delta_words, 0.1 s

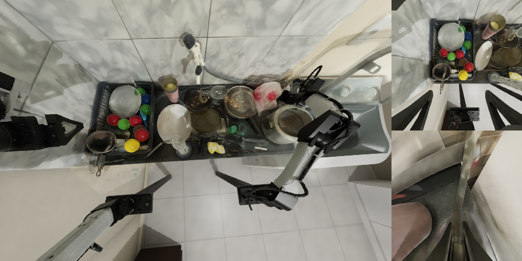R 592 647 424, -2 83 56, 95 20 -25, 18. L -351 285 87, -2 89 46, 100 -1 6, 94. Camera 666, 3 96 27, 100 -3 0

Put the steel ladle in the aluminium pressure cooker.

R left 3 up 36 near 4 tipaway 2 ccw 4 tipright 1 close 18 L right 0 open 1
